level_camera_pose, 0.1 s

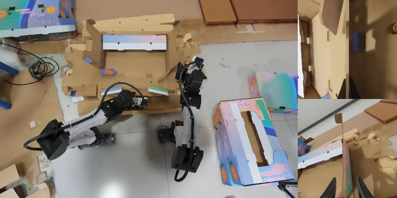R 199 752 485, -11 27 96, 91 42 -2, 32. L -60 891 377, 37 62 70, 0 75 -66, 3. Camera 1017, 3 93 36, 100 -3 0
R550688371489527596591542498032 L485723344537562570500575434003

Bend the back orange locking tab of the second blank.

R549686372487526596591541501000 L485723344537562570500575434000
